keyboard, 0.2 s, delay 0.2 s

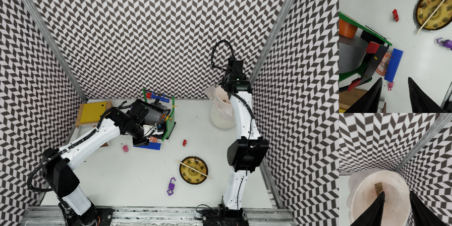R 332 550 655, 44 50 74, 87 -43 -23, 50. L -121 708 415, 27 94 21, 17 16 -97, 53. Camera 887, -1 78 63, 100 1 0

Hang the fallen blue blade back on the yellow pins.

L> a9 f19 w9 k2 e5 j5
